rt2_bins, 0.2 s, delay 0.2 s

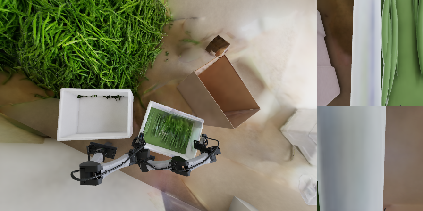R 268 -605 213, 26 8 -96, -4 -99 -9, 23. L 189 -102 228, 54 -3 -84, -5 -100 0, 44. Camera 362 -82 1232, 14 -10 -99, 25 -96 13

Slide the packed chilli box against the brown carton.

0 128 128 128 128 128 128 255 128 128 128 128 128 128 135
